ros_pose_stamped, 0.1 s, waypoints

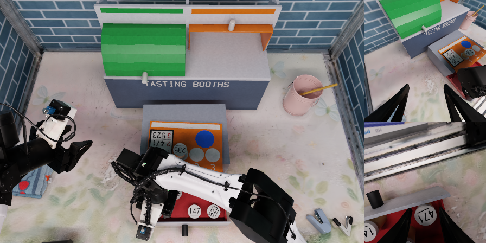R 133 76 49, -32 9 -94, 25 97 1, 52. L 268 250 259, 63 -44 -64, -57 -82 0, 66. Camera 2 -4 867, 45 1 -89, 1 -100 -1
right_pose: {position: {x: 0.1327, y: 0.0762, z: 0.0490}, orientation: {x: -0.125, y: -0.977, z: -0.025, w: 0.168}}
right_gripper: {position: 0.0519}
left_pose: {position: {x: 0.2679, y: 0.2501, z: 0.2589}, orientation: {x: 0.865, y: -0.273, z: 0.402, w: 0.126}}
left_gripper: {position: 0.0659}

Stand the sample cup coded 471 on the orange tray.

right_pose: {position: {x: 0.1333, y: 0.0756, z: 0.0487}, orientation: {x: -0.126, y: -0.978, z: -0.029, w: 0.165}}
right_gripper: {position: 0.0356}
left_pose: {position: {x: 0.2680, y: 0.2506, z: 0.2587}, orientation: {x: 0.863, y: -0.274, z: 0.405, w: 0.128}}
left_gripper: {position: 0.0664}
